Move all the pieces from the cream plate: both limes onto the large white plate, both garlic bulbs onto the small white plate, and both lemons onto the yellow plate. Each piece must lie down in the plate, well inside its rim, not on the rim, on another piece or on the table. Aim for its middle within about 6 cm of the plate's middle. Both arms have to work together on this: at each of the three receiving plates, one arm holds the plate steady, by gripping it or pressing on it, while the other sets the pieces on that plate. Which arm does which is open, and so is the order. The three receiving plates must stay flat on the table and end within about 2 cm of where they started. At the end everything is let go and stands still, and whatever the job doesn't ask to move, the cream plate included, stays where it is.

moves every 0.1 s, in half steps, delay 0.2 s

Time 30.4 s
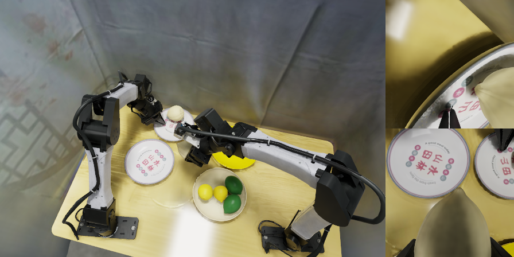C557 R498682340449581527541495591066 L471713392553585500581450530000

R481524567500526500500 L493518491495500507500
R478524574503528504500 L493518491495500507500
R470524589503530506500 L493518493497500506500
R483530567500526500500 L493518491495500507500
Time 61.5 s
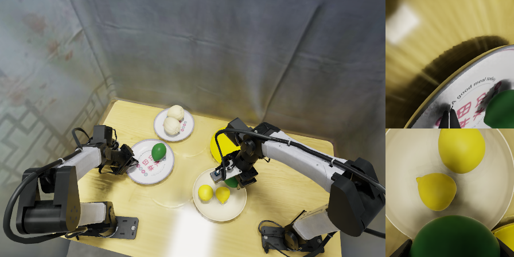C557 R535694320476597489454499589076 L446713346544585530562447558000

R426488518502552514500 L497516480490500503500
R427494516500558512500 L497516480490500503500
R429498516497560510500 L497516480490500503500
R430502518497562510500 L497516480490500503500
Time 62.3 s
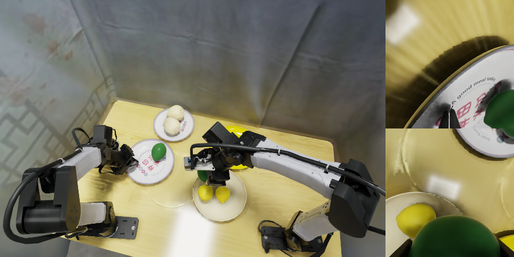C557 R512689323460591508493488599076 L446713346544585530562447558000

R433518527499564506500 L497516480490500503500
R433518527501564508500 L497516480490500503500
R434518531503564508500 L497516480490500503500
R434518531503564508500 L497516480490500503500
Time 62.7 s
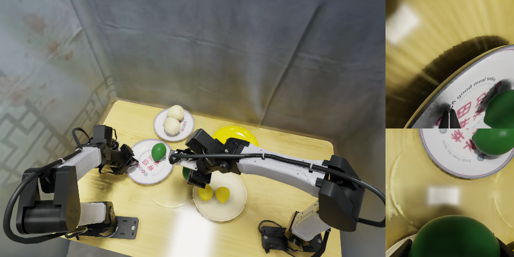C557 R497689324457588520523489597076 L446713346544585530562447558000

R432516534505564509500 L497516480490500503500
R432518536506566511500 L497516480490500503500
R432520536506566511500 L497516480490500503500
R435526539508566511500 L497518480490500503500
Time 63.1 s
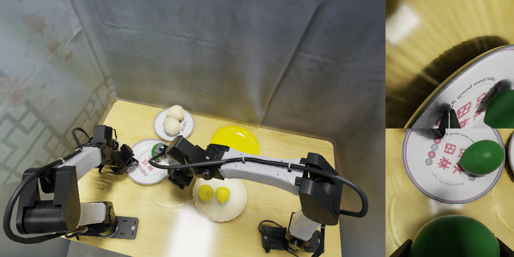C557 R484690326459585533549490587076 L446713346544585530562447558000

R437532539508564511500 L497516480490500503500
R443544540508564511500 L497516480490500503500
R449554541510564511500 L497516480490500503500
R465564539509560509500 L497516480490500503500
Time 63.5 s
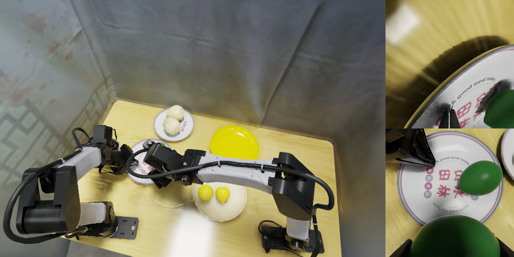C557 R471692329464582545572494569076 L446713346544585530562447558000

R479564537509556507500 L497516480490500503500
R489558536509548507500 L497516480490500503500
R496540529509534505500 L497516480490500503500
R501538524508522501500 L497516480490500503500
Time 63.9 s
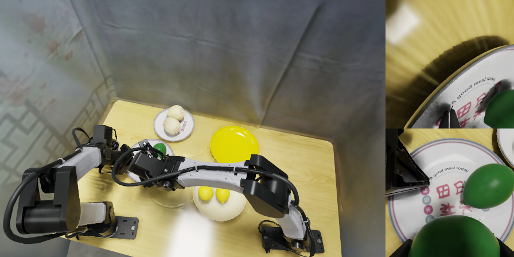C557 R463699332473580554587497549076 L446713346544585530562447558000

R499536522508514499500 L497516480490500503500
R499540520508510497500 L497516480490500503500
R501544520507508495500 L497516480490500503500
R503542520505506495500 L497516480490500503500
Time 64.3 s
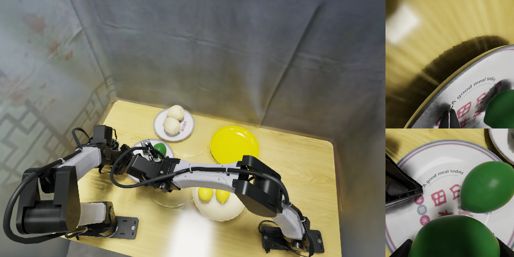C557 R462702334476578557592499540076 L446713346544585530562447558000

R505544520505506495500 L497516480490500503500
R507544519505506493500 L497516480490500503500
R511546519505506491500 L497516480490500503500
R512544516505506491500 L497516480490500503500
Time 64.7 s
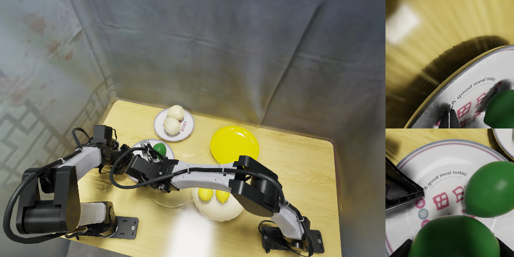C557 R460704335475577558592500539076 L446713346544585530562447558000

R512536516505506493514 L497518480490500503500
R512534516505506493514 L497518480490500503500
R514534516505506491509 L497518480490500503500
R516536516505506491500 L497516480490500503500
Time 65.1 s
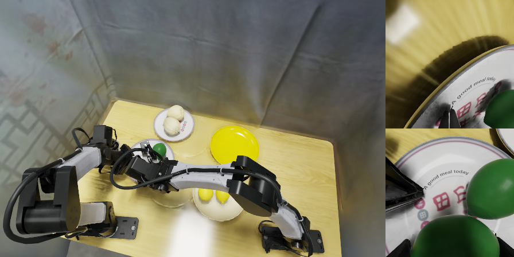C557 R460706335475577558592501539080 L446713346544585530562447558000

R514532514503506492500 L497516480490500503500
R514522510503504494500 L497516480490500503500
R509512505 L497516480490500503500
R506504503 L497516480490500503500
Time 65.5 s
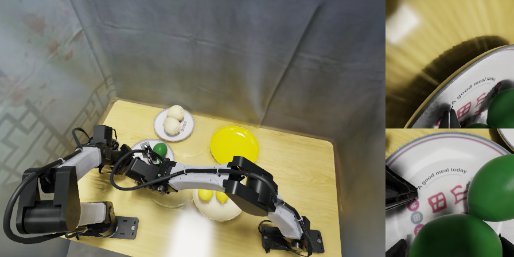C557 R460708336477577560592498538088 L446713346544585530562447558000

R504504501 L497516480490500503500
R504506499 L497516480490500503500
R504506499 L497516480490500503500
R504504499 L497516480490500503500
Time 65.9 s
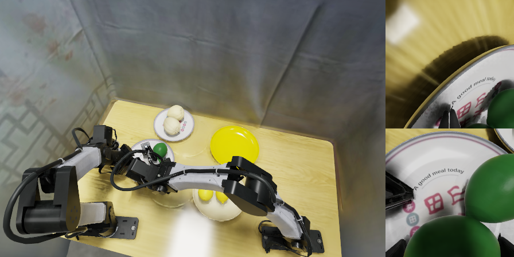C557 R461709336479576561593496537088 L446713346544585530562447558000

L497516480490500503500
L497516480490500503500
L497516480490500503500
L497516480490500503500
L497516480490500503500
L497518480490500503500
L497516480490500503500
R501480494501500504500 L497516480490500503500
R504460485501500510500 L497518480490500503500
R507428479504500516500 L497516480490500503500
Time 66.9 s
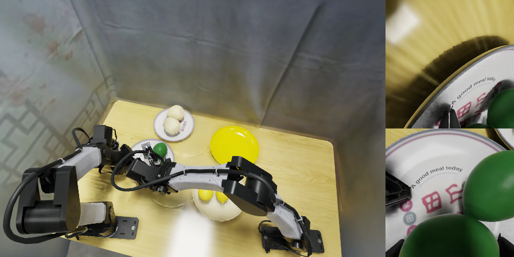C557 R462710336479577561593496537088 L446713346544585530562447558000

R508396473505500522500 L497518480490500503500
R501388476507500523500 L497518480490500503500
R520396485501504524500 L498510486494500501500
R545418492493508521500 L499504494498500500500
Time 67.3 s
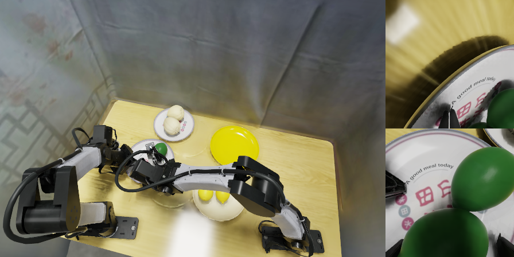C557 R465708335479577561593497536088 L446713346544585530562447558000

R563432500489510520500 L500498500
R568448509483512523494 L500496500
R573460516481514523494 L500492500
R573470516479514523488 L500490500
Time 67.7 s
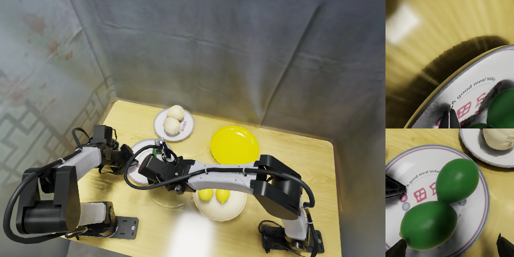C557 R471698334475575561594504533089 L446713346544585530562447558000

R549472507483508521488 L500488502
R547474506483508523488 L499482504
R551476505481508525488 L499474506
R566478511479510523488 L497468510
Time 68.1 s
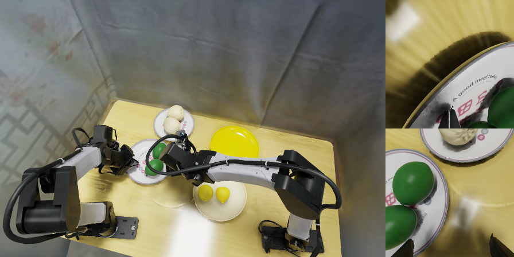C557 R486697339477580556597513522071 L447713345544585528562448559000

R545474508483506523488 L496466519510498503500
R543474506483506523488 L495446523514500502500
R549478505483506523488 L497424523517502504500
R564480509481510523488 L498406529521506503500
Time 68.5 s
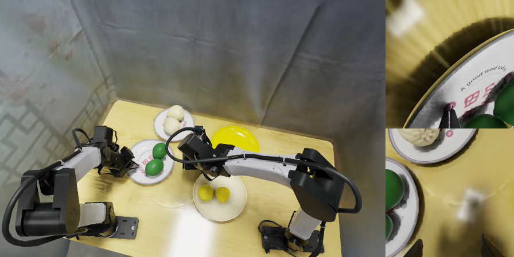C557 R498698342476583550597520513053 L447713341544587523562452562000

R543476506485506522488 L498412543527506502500
R541476506485504522488 L509424537527514506500
R547480506483504523488 L519434524526520511500
R562482512481508523488 L527432519528526512500
